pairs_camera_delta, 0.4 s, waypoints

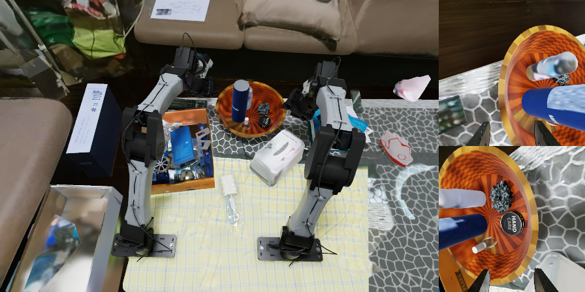R 247 -131 953, -33 8 94, 80 55 23, 42. L -26 -212 1020, 56 3 83, 82 12 -56, 42. Camera 899, -1 -52 -86

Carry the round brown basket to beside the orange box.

R: position x=+21 y=-5 z=-24 rotation rx=+1.5 ry=+5.3 rz=-0.4 grip=+1 | L: position x=-12 y=-5 z=-29 rotation rx=+0.6 ry=+0.6 rz=-3.6 grip=+1
